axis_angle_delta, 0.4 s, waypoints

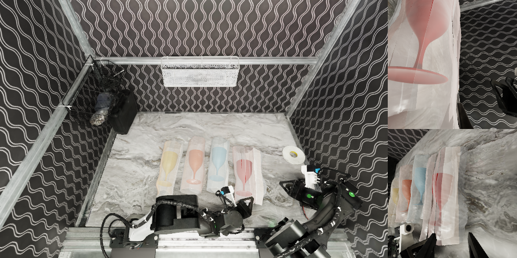R 170 -328 171, 65 41 -64, -7 -81 -59, 41. L 138 -195 86, 64 -75 -18, -4 -26 96, 4. Camera -120 56 908, 63 0 -78, 0 -100 0

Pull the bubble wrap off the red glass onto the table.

right position: 0.0 0.0 0.0; rotation: 0.27 0.78 -0.56 0.1; gripper: 4.2
left position: 1.6 1.2 4.2; rotation: -0.92 0.18 0.34 9.0; gripper: 0.0
